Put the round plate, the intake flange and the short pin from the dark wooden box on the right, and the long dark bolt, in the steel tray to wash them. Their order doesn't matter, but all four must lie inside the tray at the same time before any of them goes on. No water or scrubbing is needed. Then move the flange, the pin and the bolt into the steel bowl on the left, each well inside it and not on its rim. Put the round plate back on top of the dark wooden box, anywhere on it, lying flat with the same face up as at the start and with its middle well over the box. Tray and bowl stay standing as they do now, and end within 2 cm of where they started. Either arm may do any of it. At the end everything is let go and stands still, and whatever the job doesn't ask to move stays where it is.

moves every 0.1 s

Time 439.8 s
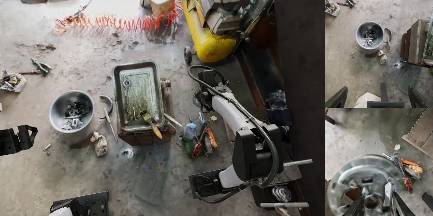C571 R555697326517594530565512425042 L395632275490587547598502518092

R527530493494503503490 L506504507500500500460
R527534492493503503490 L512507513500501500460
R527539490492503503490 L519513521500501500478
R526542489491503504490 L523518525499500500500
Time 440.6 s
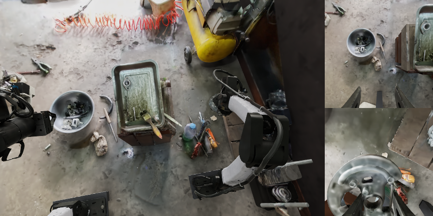C571 R580713324521595523553509416042 L410638290493586551600502510050

R524542488492502505490 L522523527498499501500
R523542489492502505490 L522523527497499501500
R523542489492502505490 L522523527498500501500
R522543489493502505490 L523523528498500502500
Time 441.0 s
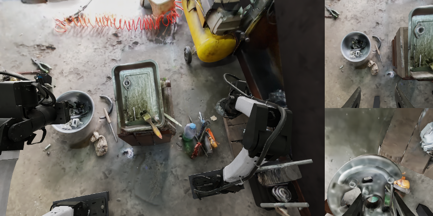C571 R590721322521596518549505413042 L417644299494586551600503506050

R523541493494502505490 L523523527499501502500
R523539495495502505490 L523523527499501502500
R524539498496502505490 L523523527499501502500
R524538500497502504490 L523523527499502502500
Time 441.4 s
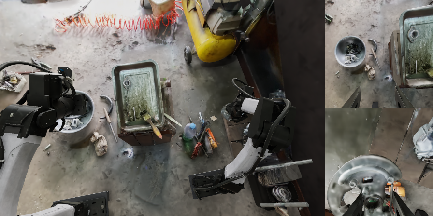C571 R600732318521597512544502410042 L426650308496586551600504502050

R524538500497501504490 L523521529499502502500
R523539499497501505490 L524518530500502502500
R522541498497501505490 L525514532502502502500
R521543498498501505490 L525512533503502502500
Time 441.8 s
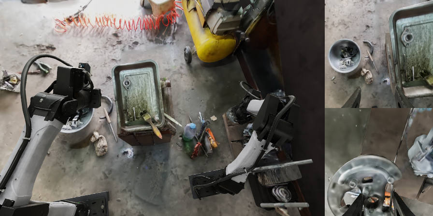C571 R611741317522597509540500408042 L435659317497587549600505497050

R517544497498500505490 L524513532503502501500
R514546496498499505490 L524514532503502501500
R504542495499499505490 L525515532502502501500
R495538495499498505490 L526515532502502502500
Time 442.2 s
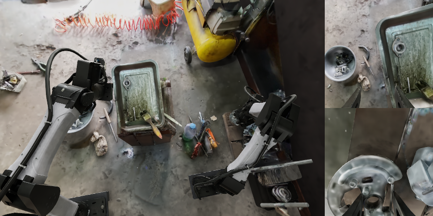C571 R619752316522597508538499408042 L445666328499586551599506492050

R490528497499498505490 L526517532502502502500
R490521498499498505490 L525517532503502501500
R491516499499499505490 L524519531502501501500
R491516499499499505490 L522519528502501501500
